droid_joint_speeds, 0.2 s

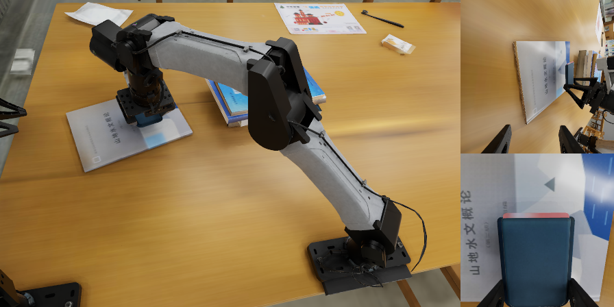R joints 48 147 138 -67 7 28, 379 88 52, 25 9 -96, 34 -94 0, 64. L joints 28 100 65 -53 52 10, 336 336 111, 39 -69 -62, 10 -63 77, 49. Camera -101 24 552, 56 -18 -81, -18 -98 9

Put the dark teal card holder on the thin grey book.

[0.00, 0.01, -0.05, 0.06, 0.00, 0.00, 0.75, 0.00, 0.00, 0.00, 0.00, 0.00, 0.00, 0.47]
